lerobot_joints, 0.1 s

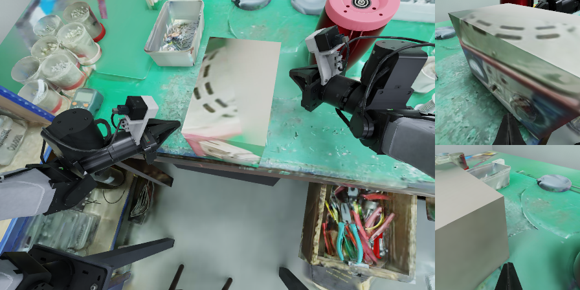R joints 9 123 75 20 -39 -18, 534 -121 107, 59 72 -37, 76 -64 -3, 0. L joints -17 96 28 48 26 9, 364 125 102, 67 -66 -33, -70 -71 0, 0. Camera 193 -56 517, 32 17 -93, 21 -97 -10
{"right_j1.pos": 8.7, "right_j2.pos": 123.4, "right_j3.pos": 75.4, "right_j4.pos": 19.7, "right_j5.pos": -38.5, "right_j6.pos": -17.6, "right_grip.pos": 0, "left_j1.pos": -16.8, "left_j2.pos": 96.1, "left_j3.pos": 27.6, "left_j4.pos": 47.7, "left_j5.pos": 26.3, "left_j6.pos": 8.8, "left_grip.pos": 0}

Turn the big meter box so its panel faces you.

{"right_j1.pos": 9.3, "right_j2.pos": 124.9, "right_j3.pos": 77.3, "right_j4.pos": 22.4, "right_j5.pos": -40.8, "right_j6.pos": -17.4, "right_grip.pos": 0, "left_j1.pos": -17.6, "left_j2.pos": 97.1, "left_j3.pos": 27.7, "left_j4.pos": 51.5, "left_j5.pos": 28.2, "left_j6.pos": 7.9, "left_grip.pos": 0}
